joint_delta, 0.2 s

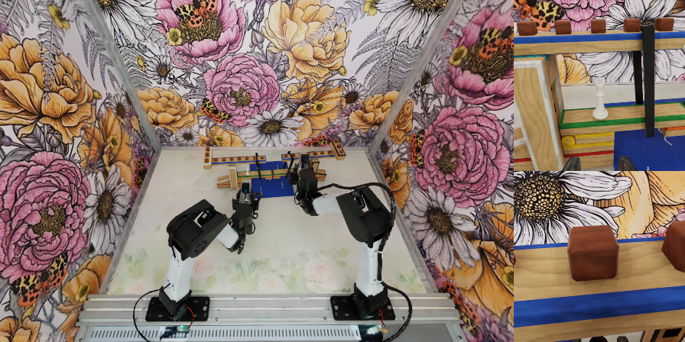R joints 24 119 60 47 23 5, 532 -144 112, 98 0 -20, 0 -100 1, 23. L joints -41 117 40 76 -41 0, 412 87 116, 100 -1 -3, -1 -100 -1, 24. Camera -124 54 866, 64 -1 -77, -1 -100 1

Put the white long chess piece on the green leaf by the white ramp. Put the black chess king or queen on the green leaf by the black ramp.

R500496496500500499501
